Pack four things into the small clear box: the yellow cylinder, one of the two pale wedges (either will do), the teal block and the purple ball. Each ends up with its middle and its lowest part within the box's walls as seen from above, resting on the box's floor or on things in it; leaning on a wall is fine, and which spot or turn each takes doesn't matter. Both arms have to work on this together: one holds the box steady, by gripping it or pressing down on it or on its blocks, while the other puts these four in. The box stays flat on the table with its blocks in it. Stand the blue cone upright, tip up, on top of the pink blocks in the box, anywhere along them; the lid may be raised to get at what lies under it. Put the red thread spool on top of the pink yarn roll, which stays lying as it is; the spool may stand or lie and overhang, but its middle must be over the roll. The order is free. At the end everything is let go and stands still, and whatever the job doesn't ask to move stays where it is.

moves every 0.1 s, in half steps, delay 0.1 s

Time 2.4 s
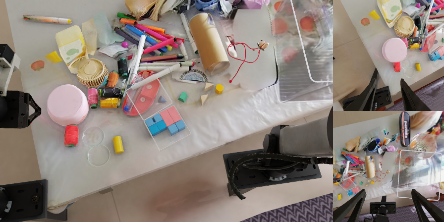C568 R566600349501590544600496506093 L436644302521591535598482488050

L536540482500494498500
L527534494502492498500
L522532499504490497500
L520534497502494498500
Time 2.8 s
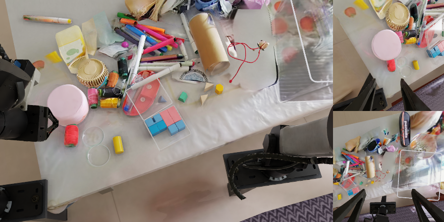C568 R566600349501590544600496506093 L442650299523591534597480486050

L516532498502494500500
L512524500504494499500
L510520500
L508518501
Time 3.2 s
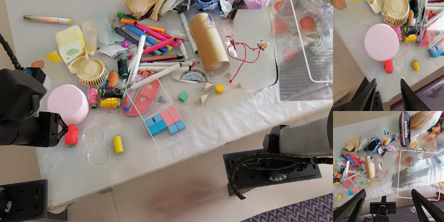C568 R566600349501590544600496506093 L446655297524591534597480486050

L506518501502496502500
L506518499
L504518497
L500514498
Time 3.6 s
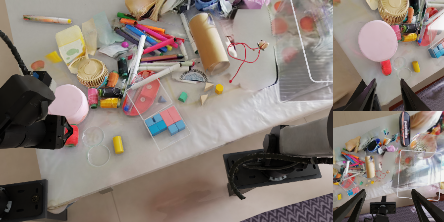C568 R566600349501590544600496506093 L448657297524591534597479486050

L496510501
L494506501
L494506501
L492506499
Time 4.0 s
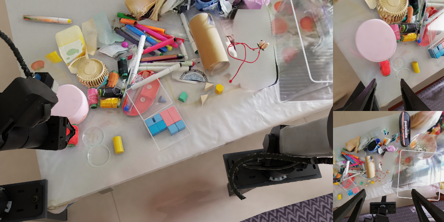C568 R566600349501590544600496506093 L448658297524591534597479487050

L492506499
L494506499
L496504499
L496502499
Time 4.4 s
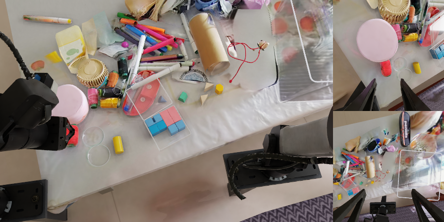C568 R566600349501590544600496506093 L448658297523591535597480488050

hold
hold
L500520502498496500500
L501538504498490498500
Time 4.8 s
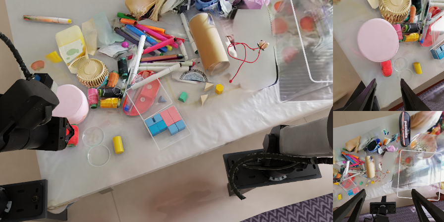C568 R566600349501590544600496506093 L448659297522591535597481488050

L501534506498490498500
L505530509501492496500
L512524514503494495500
L512526514505494495500
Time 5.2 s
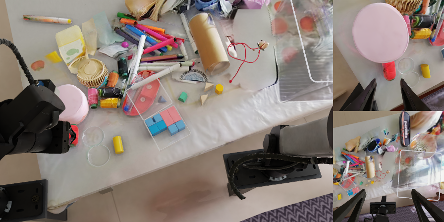C568 R566600349501590544600496506093 L447665296520592533598482492050

L510524515503496495500
L510518515503496495500
L512514514505498495500
L510514513503498495500
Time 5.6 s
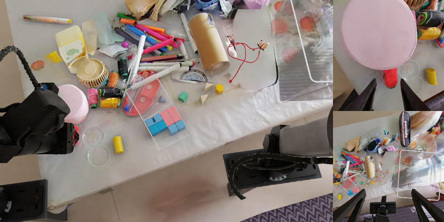C568 R566600349501590544600496506093 L447669297519592534598482494050

L508514511
L507514509
L507510509
L505504507
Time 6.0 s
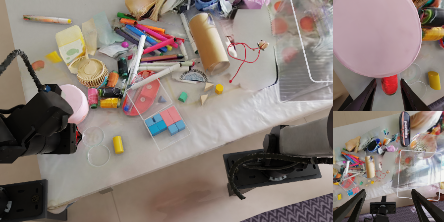C568 R566600349501590544600496506093 L448673298519592535598482494050

L505500507
L503498506
L503498504
hold
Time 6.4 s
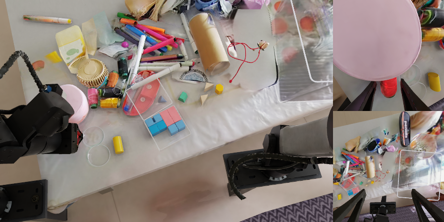C568 R566600349501590544600496506093 L448673299520591535598481494050

hold
R500500500500500500495 L500500502500498498495
R500500500500500500495 L500500502500498500495
R500500500500500500494 L500500500500500500494
R500500500500500500494 L500500500500500500494
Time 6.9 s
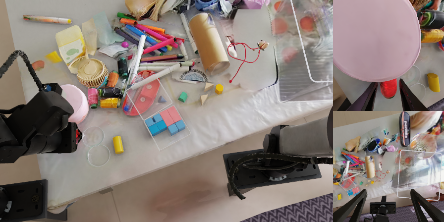C568 R566600349501590544600496506089 L448673299520591536598480494045

R500500500500500500494 L500500500500500500494
R500500500500500500494 L500500500500500500494
R500500500500500500494 L500500500500500500494
R500500500500500500494 L500500500500500500494
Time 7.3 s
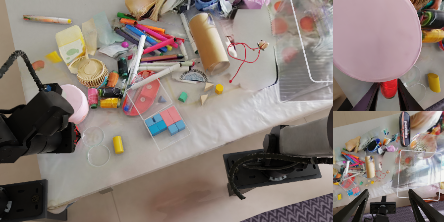C568 R566600349501590544600496506082 L448673299520591536598480494037

R500500500500500500494 L500500500500500500494
R500500500500500500494 L500500500500500500494
R500500500500500500494 L500500500500500500495
R500500500500500500494 L500500500500500500495
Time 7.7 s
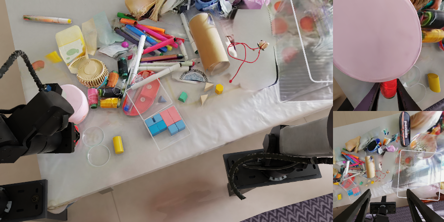C568 R566600349501590544600496506072 L448673299520591536598480494033

R500500500500500500494 L500500500500500500507
R500500500500500500494
R500500500500500500494
R500500500500500500494
